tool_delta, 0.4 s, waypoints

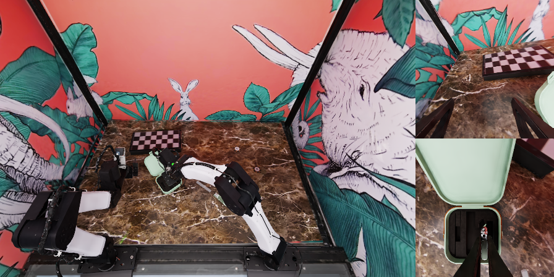R -155 825 443, -28 90 33, 77 0 64, 10. L -376 762 487, -15 38 91, 98 19 8, 91. Camera 869, 1 77 64, 100 -2 0

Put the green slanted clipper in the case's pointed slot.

R505502500499503501494 L500500500
